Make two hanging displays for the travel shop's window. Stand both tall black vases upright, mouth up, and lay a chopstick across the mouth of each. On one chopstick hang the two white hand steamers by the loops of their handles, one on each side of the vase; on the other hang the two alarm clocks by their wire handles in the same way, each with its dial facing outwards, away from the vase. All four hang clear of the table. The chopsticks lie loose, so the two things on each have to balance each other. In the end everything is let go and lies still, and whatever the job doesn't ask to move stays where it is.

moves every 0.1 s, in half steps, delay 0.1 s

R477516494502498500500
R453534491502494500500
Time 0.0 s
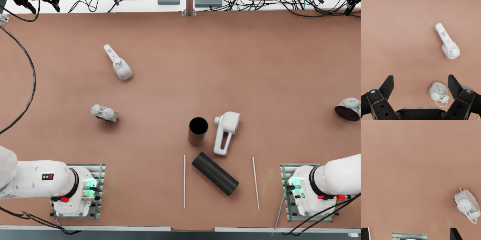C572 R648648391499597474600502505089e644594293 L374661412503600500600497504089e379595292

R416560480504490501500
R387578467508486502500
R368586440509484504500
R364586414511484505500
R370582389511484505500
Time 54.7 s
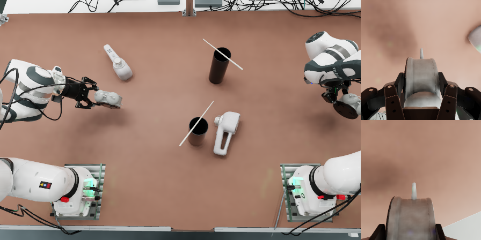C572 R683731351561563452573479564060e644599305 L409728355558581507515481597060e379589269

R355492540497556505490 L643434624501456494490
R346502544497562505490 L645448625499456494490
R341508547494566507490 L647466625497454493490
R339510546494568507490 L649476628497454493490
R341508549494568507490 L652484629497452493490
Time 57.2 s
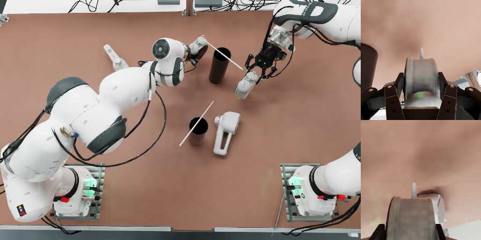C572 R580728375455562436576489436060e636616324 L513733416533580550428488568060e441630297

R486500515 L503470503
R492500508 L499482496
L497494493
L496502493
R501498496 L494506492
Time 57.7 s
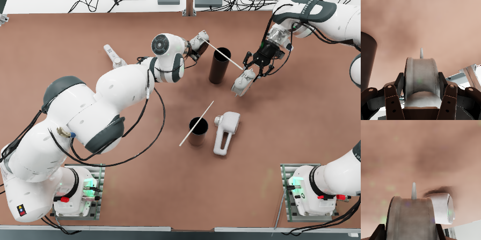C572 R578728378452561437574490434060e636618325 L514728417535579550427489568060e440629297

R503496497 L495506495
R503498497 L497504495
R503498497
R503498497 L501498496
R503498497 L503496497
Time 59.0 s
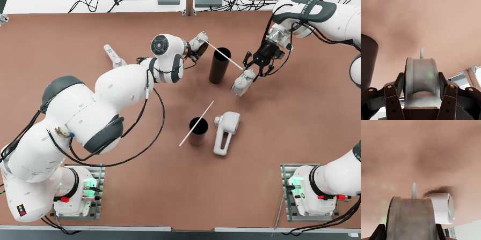C572 R577728378452561437574490434060e636618326 L514729416535580550428489568060e440628297

R486498517495502505490 L513500487
R479502528 L519502480
R471504534 L522502476
R466504537 L524502475
R465506537 L524502477
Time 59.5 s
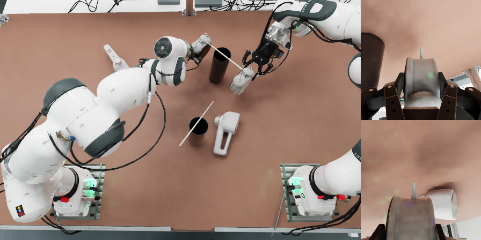C572 R576727380450559437573490433060e636619327 L517728413535580549427490568060e441628294

R470506530 L516504485e525514471
R473508527 L513506489e525516473
R476510525 L512508493
R476508523 L516510494
R479508520 L513512499
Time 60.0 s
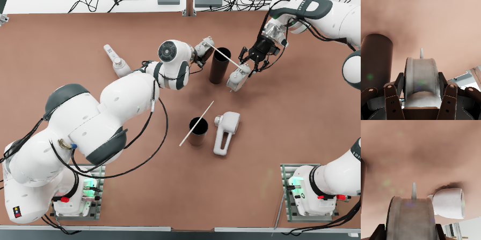C572 R572727384450559437573490433060e635623329 L520727408534580549428488568060e443627290

R479510518 L512516501
R480514516 L512518503
R483516512 L509520506
R486518509 L508520508e528534486
R488518507 L508520510e528534488
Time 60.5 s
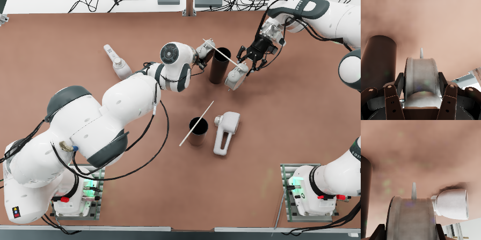C572 R570728386450559436573490433060e635625331 L522729406534580549428489568060e444628289

R490516508 L510518511
R490514508 L514514511
R489510510 L513510513
R489510510 L513506515
R489508510 L513506515
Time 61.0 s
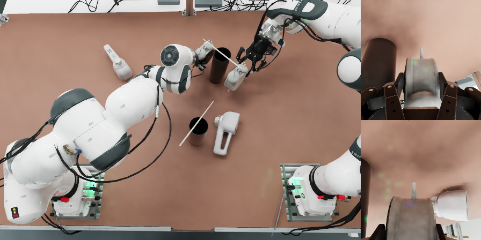C572 R570729386450558436573489433060e634626331 L521730406533581549427489567060e446629288

R490508508 L513506513
R490508506 L512506511
R493506504 L507506506
R498504501 L501502504
hold
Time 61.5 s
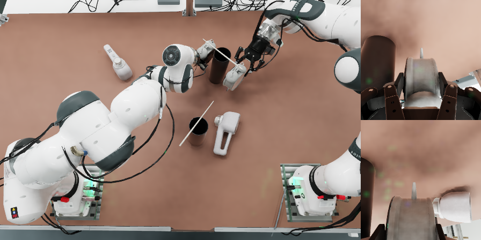C572 R568730387450558436574490433060e634628332 L523731408533580550427488568060e447632287

R504498501 L496496499
R504496499 L497496497
R504496499 L497498497
R504498499 L497498495
L497498495
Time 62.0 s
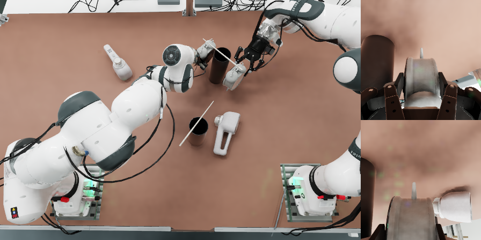C572 R568730387450558436574489433059e634629333 L523731408533580550427488567060e448633288

L497498495
L497498495
L497498495
L497498495
L497498495
L497498495
L497498495
L497498495
L499500496
hold
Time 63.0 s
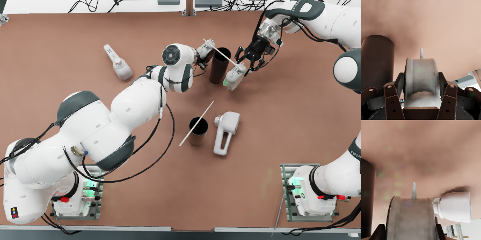C572 R569730387450558436574489433059e634629333 L523731408533580550427489567060e447632288

hold
hold
hold
hold
hold
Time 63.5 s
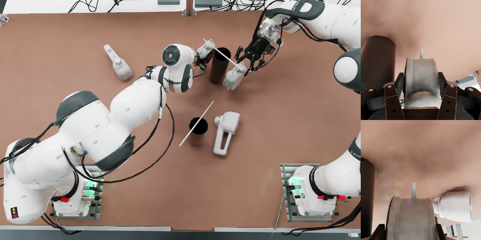C572 R569730387450558436574489433059e634628332 L523731407534580549427489567060e447632287

hold
R497504493 L499502504
R496508493 L499506504
R496506493500500500514 L499506504502500500514
R497506497500500500514 L499504504502500500514
R498504500500502500514 L499504504502500500514
R500504502502502500510 L499504504502500500508
R501506502 L499508504
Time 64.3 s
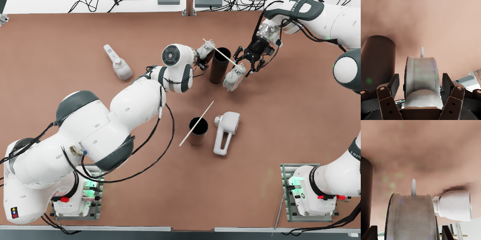C572 R568730386450557435574489433074e633628332 L523731407534580550427489568073e447632288

R502510500 L499510504
R502510500 L500510502
R501510502 L500508502
R501508504 L500508502
R499506506 L500506502
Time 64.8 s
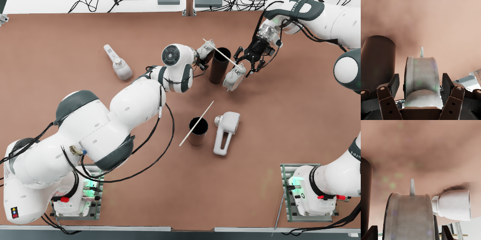C572 R568730385450557435573489433073e633628332 L523731407534580550427489568073e447632288

R499504504 L499506504
L499506504
L499504504
hold
hold
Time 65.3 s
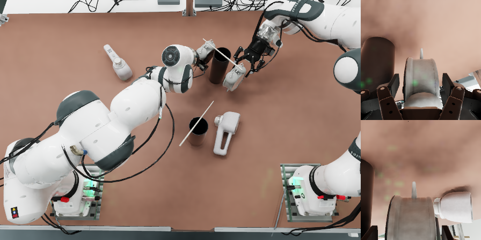C572 R568731386450558436573489432073e633628332 L522732407533580550427488568073e447632288

hold
L503498503
L503498503
L503498503
L503498503
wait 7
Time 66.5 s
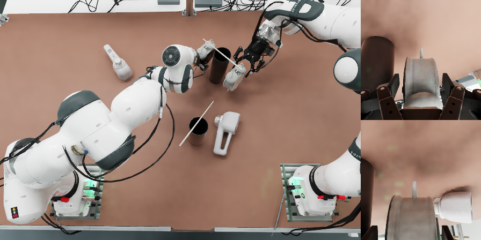C572 R568731386450558436573490433073e633628332 L523732408534580550427488568073e447633288

hold
R507494506 L496490491
R512488511 L491480486
R518482519 L486466474
R525476526 L482454465
R531470534 L473440450
R536464539 L463432438
R541460545 L445432436492508500500
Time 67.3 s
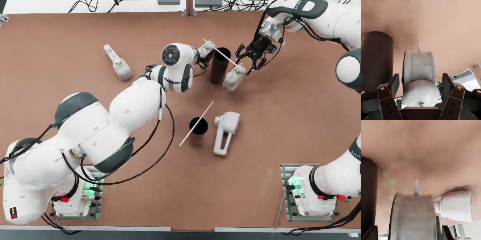C572 R570728389448559438573491432073e635627332 L522726408534578552427486567073e446630286

R544458547495496497500 L433438435489516502500
R548448540495496495500 L420454446488536505500e406394506
R550442532495496495500 L418466454486552509500
R548430507496488493500 L421476461484566508500
R547416484496478493500 L425476468482572508500
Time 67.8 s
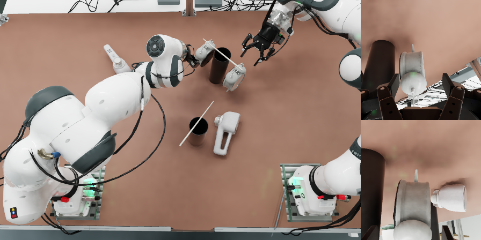C572 R576718395448558438573493432073e637627332 L512719404537582544440485579073e437618285

R545404459497462493500 L431478471484576508500
R542396446499448494500 L437478473488578509500
R534398434501440496511 L444484474491580510492
R529406431503436497511 L449486480495580513492
R520422425503434497511 L450490486497580514493
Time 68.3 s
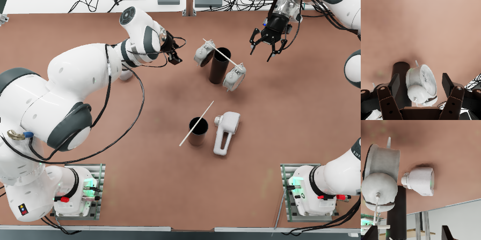C572 R582699385465558426588493453078e636622329 L497717404545588517484489598069e424611295

R515434419502434499500 L450492492499580514500
R508448414502434499500 L449496498501582515500
R503458408502436499500 L450502504502580517500
R498470403502436499500 L451508509504580517500
R498480397500436498500 L452512513506580518500
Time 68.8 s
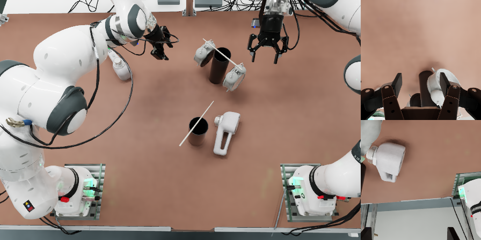C572 R581688369496560420600496492084e630617323 L485715404541591495534490593065e419613302

R496490396500434498500 L452512513508580518500
R496496396500434498500 L451512515508580516500
R494504402500436498500 L449508515509580514500e488532542
R491510407500436498500 L447506516511580515500e487528538
R489516415502438500500 L447504516511580513500
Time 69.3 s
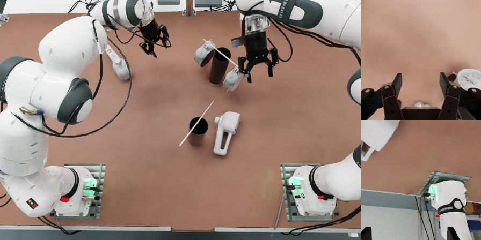C572 R576686348527560425594498533084e622610314 L475717407526595483576491564065e419618310

R486520419502438500500 L445500516512580511500
R485520423504436501500 L445500514512580511500
R483520426504436501500 L445500514514580510500
R482520428503436503500 L446500512515580508500
R480518429503436503500 L446500512515580506500
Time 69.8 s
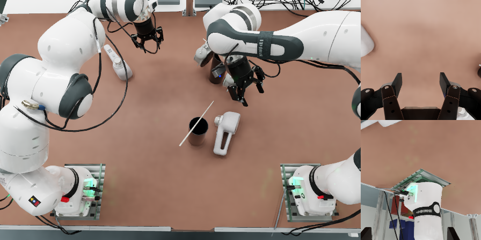C572 R570690330554560441574500568084e616606305 L465718411512598483598492519065e417621313

R481518432501436502500 L446498512516580504500
R479516433501436502500 L446498512516580502500
R476516435501436502500 L443496505516580500500
R474516436501438502500 L443494499515580497500
R472516438501438502500 L442488494515580495500
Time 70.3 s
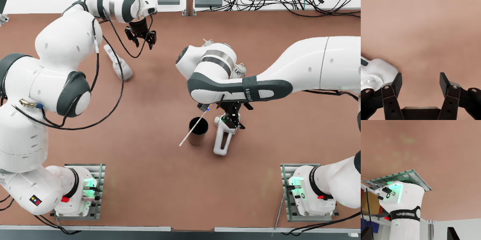C572 R564695312572561466541503591084e611603297 L454720417503599489595494468065e415620314

R471516440501436502500 L443486491514580495500
R469514441501436502500 L443484489514580493500
R465514440500436502500 L446486487514580493500
R461514439499436504500 L446486487512580491500
R459516439499436504500 L446488487511580490500
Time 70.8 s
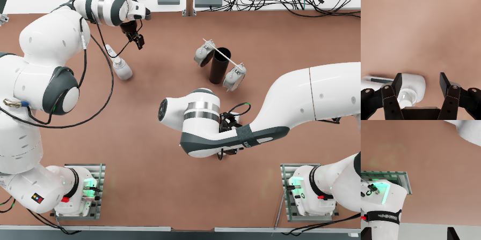C572 R558699296579562496501505600084e606602289 L444721421504600497568495426065e409616313

R455522438500436502500 L445488489511580488500
R451526439500438502500 L447488489511580488500
R446538440498438500500 L451488490510580486500
R442548441496438499500 L455488489506580483500
R441568455497438497500 L457488492504580482500
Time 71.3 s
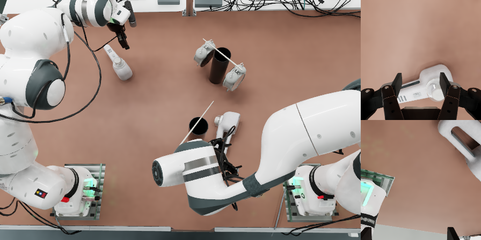C572 R552703281573563527461506592084e601602282 L431722424510599499523496403065e401613314

R440584467495440497500 L461488493503580480500
R449598498495440497500 L463488493499580479500e442502517
R459606525495440497500 L464490498497580479500e445514526
R471606553495440497500 L464492506495578478500
R479602569497442497500 L460500513496578481500
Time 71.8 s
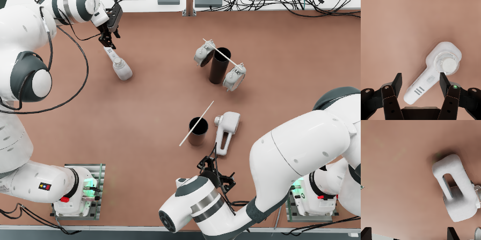C572 R545720276556564553427509568084e593607280 L419722424518598492472497404065e392614318

R485598579497442497500 L459508519494578482500
R490596586497442497500 L460512521494580484500
R498588586499452498500 L459524519491578486500
R503578581499462498500 L456532520491576488500
R504560569499476498500 L475546510494552492500
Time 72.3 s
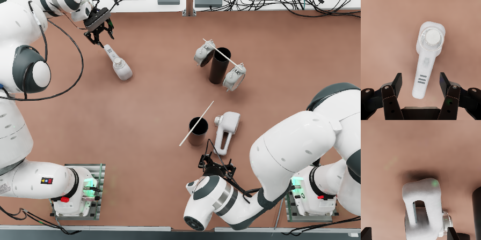C572 R545738289535564569407511536084e593609283 L408724426522595478430499428065e385623326

R501546558500488500500 L495554505497532497500
R491528539 L508538500500516500500
R484516525 L512514495501512502500
R478508513 L508494500503508503500
R477506511 L504486501503508503500
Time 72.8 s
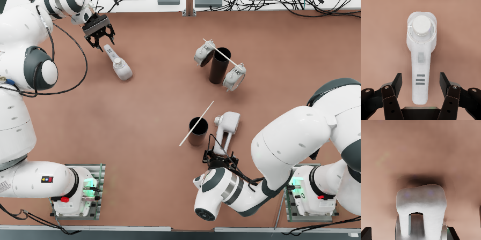C572 R548745297530564571405513528084e593609286 L406734426522593471420500440065e383632332

R477504511 L504486501503506503500
R477504511 L502486499503506503500
R481506510 L502488499501506502500
R484506506 L501490496
R486506505 L499492496
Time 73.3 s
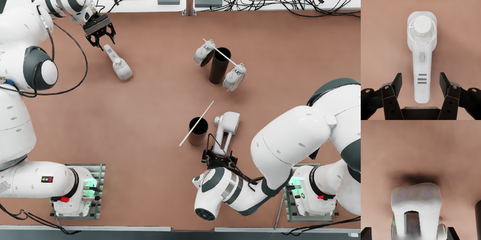C572 R547745298529563572405512527084e593610286 L406732427520594472418500442065e384632331

R491506502 L499494496
R496502501 L497498495
R500500500 L499500494
R502496499 L499500494
R504494501 L502500492
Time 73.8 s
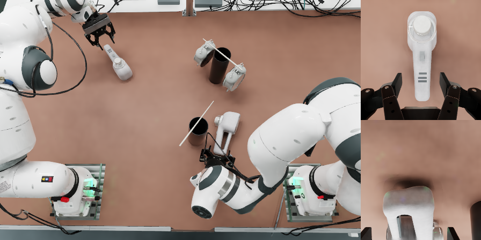C572 R545746298529564571405512528084e592611287 L406732427520594472418500442065e383632331

R504494501 L501500494
R504494501 L501500494
R504494501 L499500496
R504494501
R502494500
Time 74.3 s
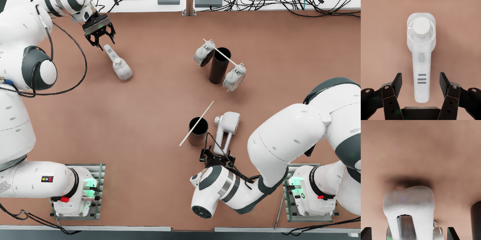C572 R545746298529564571405512529084e592611287 L406732426520594472418500443065e383632331

R502496499
R502496499
R500496498
R500496498
R500496498
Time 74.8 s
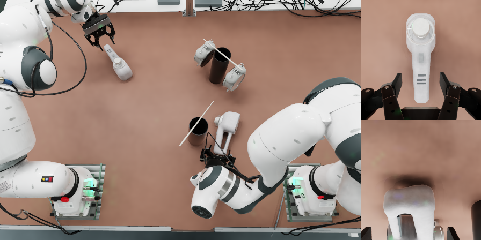C572 R545746298530564571405512529084e592611288 L406732426520594471418500443065e383631331

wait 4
R509508514 L502518499
R514518526 L506534493502498500500
R520530538 L509550490
R522538544 L513556489
R520542538 L514548491
R515544530494500501500 L516538494
R511542523492500500500 L517530498
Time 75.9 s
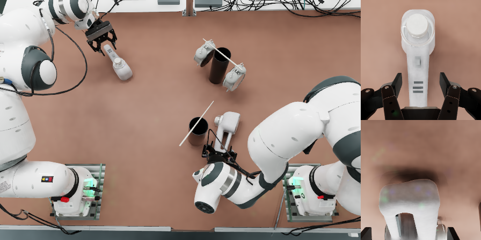C572 R548748304529561573405511528084e592611289 L406740423520594471418499442065e383631331

R510542517492500500500 L516526500
R509540514491502502500 L514524501
R508538510491502502500 L513518505
R508538510492502500500 L513518505
R508538510494502501500 L513520505
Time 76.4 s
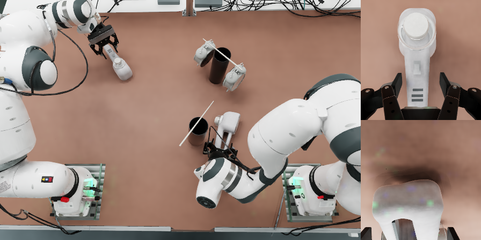C572 R549750308529562573405511528084e592612290 L407743421519594471418499442065e384631331

R506536508494500501500 L513520505
R507536506492500500500 L513518507
R505534505492502500500 L513516507
R505532503491502502500 L512512509
R503530503493502503500 L512512511
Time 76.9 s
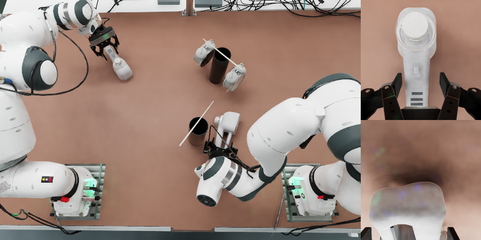C572 R550751309529562573405512528084e592613291 L407745421519594471418499442065e384631331

R504528501493500503500 L512510511
R504528501494500501500 L512510511
R504528501492502500500 L512510511
R504524501494502501500 L512510511
R501518502 L510510509
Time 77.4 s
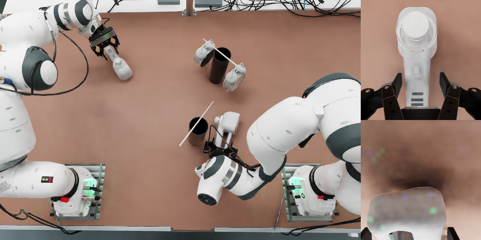C572 R550753309529563572405512528084e592613292 L408745421519594472418499442065e384631331

R500510500 L508508508
L505506505
R496498499 L503504505
R494496499 L503502505
R494494499 L503500505
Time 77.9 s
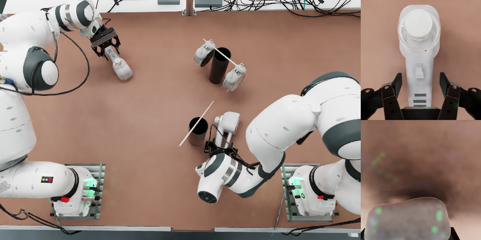C572 R551756309529564571405512528084e591614293 L408747421519594472418500442065e384632331

R494494499 L503498505
R494494499 L503498505
R496494499 L503498505
R496496499
R498496500
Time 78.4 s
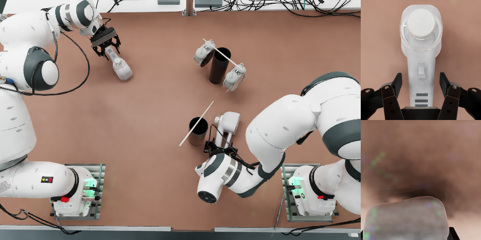C572 R551756309529564571405512529084e591614293 L409746422520594473419500442065e384632331

R498496500
R499496498
L499498498
L499498498
L499498496
L499498496
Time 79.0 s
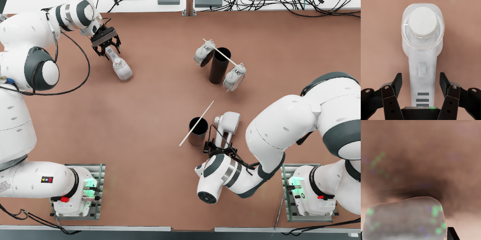C572 R550756309529564571405512528084e591614293 L409747422520594473419501442065e384633332

R501496502 L499498496
R501496502 L499498498
R501496502500500498460 L499498498500500500460
R501496502500500498460 L498498500500500500460
R503496503500500498460 L498498500500500500460
R503498503500500498460 L498498500500500500460
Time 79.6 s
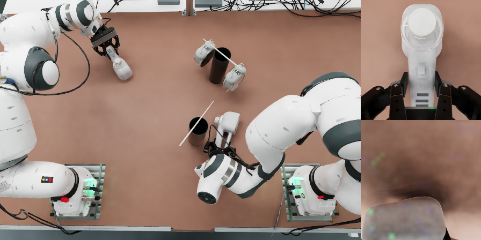C572 R550755309529564571405512528067e591614293 L409747422520594472419500442041e384633332

R503498503500500498460 L498498500500500500460
R503498503500500498460 L498498500500500500460
R503498503500500498460 L498498500500500500460
R503498503
R503498503
R503498503
R503498503
R502498500
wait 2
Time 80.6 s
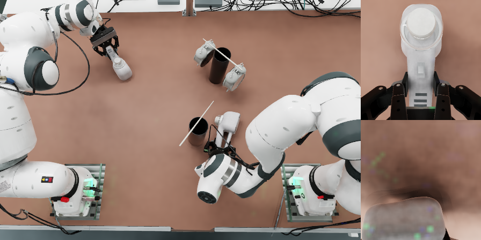C572 R550755309529564571405512528067e591614293 L409747422520594472419500442041e384632332

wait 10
R500488502 L500486498
R500478502 L500472498
R500466502 L500454498
R498456501 L500440498
R500446500 L504426493503494503490
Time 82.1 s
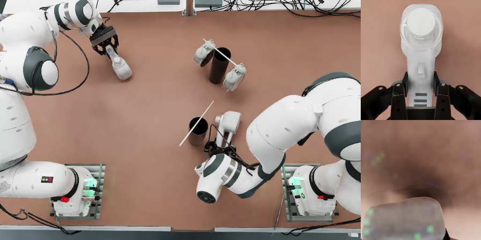C572 R551754309530564571405513529067e592613292 L409744422520594472419500442041e384631331

R502440499 L507420487505486505490
R511436490 L517416465510468511490
R521434482 L526414440515454516490
R533438467 L539420413520442521490
R540442454 L545424389521434525490
